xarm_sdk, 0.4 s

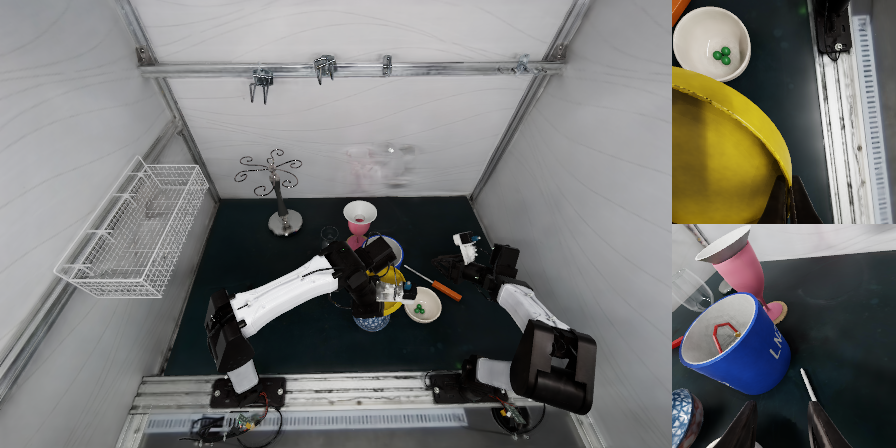R 328 -268 147, 64 66 -41, 53 -75 -38, 38. L 141 -45 206, -14 -41 -90, -99 12 10, 3. Camera -131 64 888, 64 -1 -77, -2 -100 0
right.set_servo_cartesian([328.0, -268.2, 146.7, -136.6, -56.0, -3.0])
right.set_gripper_position(347)
left.set_servo_cartesian([141.4, -45.5, 205.5, 173.7, -25.0, -94.4])
left.set_gripper_position(32)

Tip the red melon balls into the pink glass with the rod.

right.set_servo_cartesian([303.6, -304.3, 76.6, -179.2, -59.6, 49.7])
right.set_gripper_position(327)
left.set_servo_cartesian([131.0, -25.6, 129.2, 179.5, 0.4, -105.7])
left.set_gripper_position(0)
